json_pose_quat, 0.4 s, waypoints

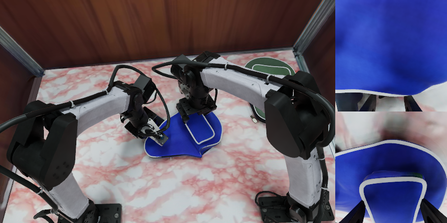R 301 -43 62, -12 8 -99, 38 -92 -12, 72. L 270 127 22, -11 -12 -99, -73 68 0, 37. Camera 0 2 729, 44 6 -89, -3 -100 -9
{"right": {"position": [0.301, -0.043, 0.062], "rotation": [0.052, -0.978, -0.195, 0.052], "gripper": 0.072}, "left": {"position": [0.270, 0.127, 0.022], "rotation": [0.072, 0.396, -0.915, 0.033], "gripper": 0.037}}

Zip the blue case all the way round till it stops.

{"right": {"position": [0.297, -0.046, 0.044], "rotation": [0.041, -0.978, -0.193, 0.063], "gripper": 0.062}, "left": {"position": [0.261, 0.135, 0.031], "rotation": [0.080, 0.399, -0.912, 0.057], "gripper": 0.028}}
